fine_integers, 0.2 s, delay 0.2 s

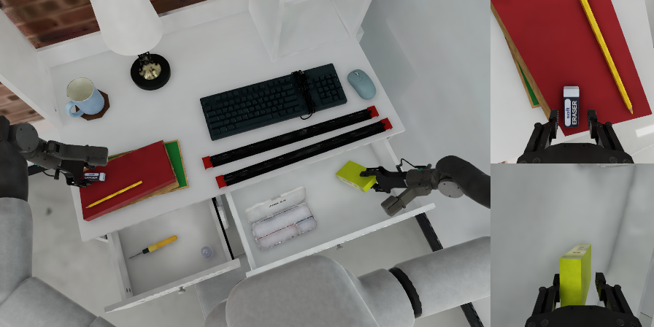R 263 -423 -67, 41 50 -76, 73 32 60, 44. L 516 351 80, -8 -19 -98, -93 36 0, 37. Camera 105 44 1028, 30 -11 -95, -34 -94 0
26283,-42334,-6683,14401,24633,10332,4385,51584,35092,7980,16782,-24420,1749,3740

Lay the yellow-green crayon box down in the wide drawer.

25070,-42806,-9264,14229,24483,10570,6559,51596,35106,7967,16783,-24419,1756,3608
